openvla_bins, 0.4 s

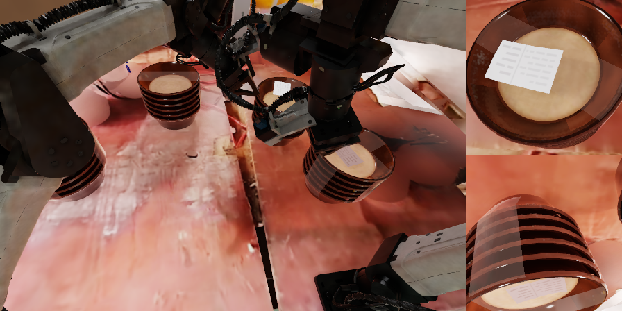R 164 -36 396, 25 41 88, -15 -88 45, 63. L 45 -174 502, 71 28 65, 8 88 -48, 58. Camera 465, 7 -63 -78

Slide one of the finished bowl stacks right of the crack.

124 128 130 131 132 125 173 126 126 131 129 126 127 157
